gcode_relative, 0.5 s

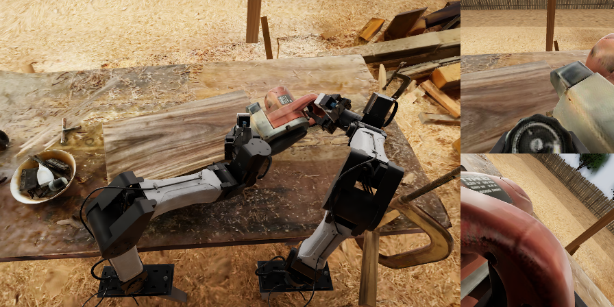R 459 -326 224, 76 61 -22, 61 -57 54, 58. L 373 -88 211, 97 0 -23, -1 -100 -3, 50. Camera -101 -49 826, 54 -1 -84, -3 -100 -1

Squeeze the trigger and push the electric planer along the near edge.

T1 G91 G1 X-0.5 Y-0.3 Z0.2 A-0.2 B0.3 C0.1 S52.3
T2 G91 G1 X0.0 Y0.0 Z0.0 A0.0 B0.0 C0.0 S7.7
